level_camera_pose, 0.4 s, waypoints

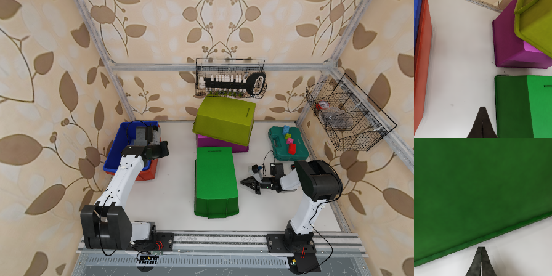R 180 854 415, -95 28 16, 22 22 95, 0. L -202 682 504, 28 74 62, 93 -36 0, 0. Camera 888, -1 76 65, 100 1 0
R545714354405528516522522595000 L449671376528574562593464500000

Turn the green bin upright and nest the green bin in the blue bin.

R544717355407530520523509597000 L462681366549569553581441503000
